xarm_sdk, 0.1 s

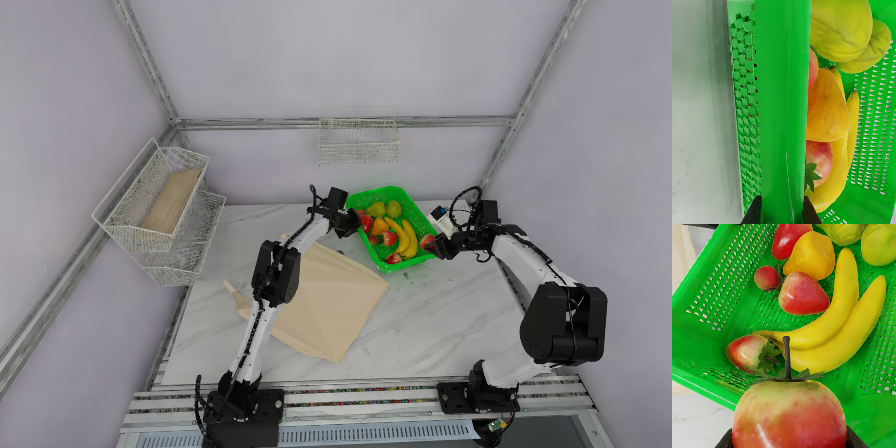R 394 -248 169, 48 48 -73, 65 -76 -8, 50. L 533 -32 96, 37 -60 -71, 20 -69 69, 18. Camera -123 75 860, 66 -2 -75, -3 -100 0
right.set_servo_cartesian([393.6, -248.1, 168.6, -174.0, -42.4, 36.4])
right.set_gripper_position(460)
left.set_servo_cartesian([533.4, -31.6, 96.1, 135.6, -7.6, 23.6])
left.set_gripper_position(166)

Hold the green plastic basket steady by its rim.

right.set_servo_cartesian([381.1, -289.2, 177.9, -179.8, -46.2, 32.4])
right.set_gripper_position(416)
left.set_servo_cartesian([533.6, -31.6, 96.1, 135.5, -7.7, 23.6])
left.set_gripper_position(124)
